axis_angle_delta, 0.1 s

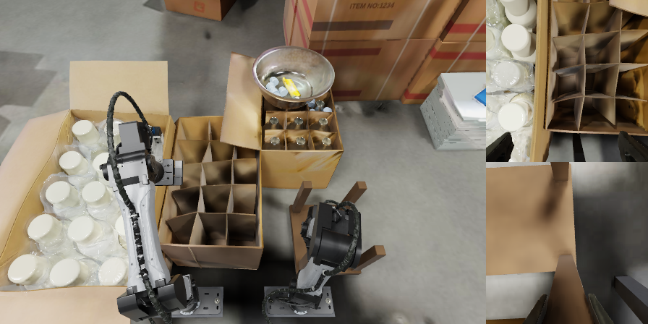R 168 -278 253, -4 -34 -94, -100 5 2, 36. L 281 225 635, 47 3 -88, 3 -100 -2, 93. Camera -108 3 1286, 55 0 -84, 0 -100 0

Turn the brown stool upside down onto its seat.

right position: 1.4 -0.3 -0.4; rotation: -0.53 -0.54 0.65 4.5; gripper: 0.0
left position: 0.0 0.0 0.0
